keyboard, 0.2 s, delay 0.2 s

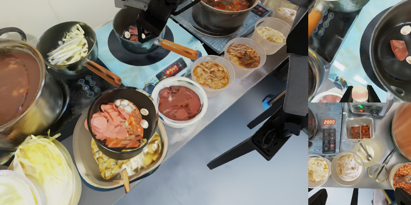R 615 277 721, -31 89 34, 76 1 66, 92. L -31 392 414, -44 90 2, 32 14 94, 20. Camera 591, 0 89 45, 100 0 0

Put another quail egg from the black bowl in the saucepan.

L> r1 w11 e2 j1 x3
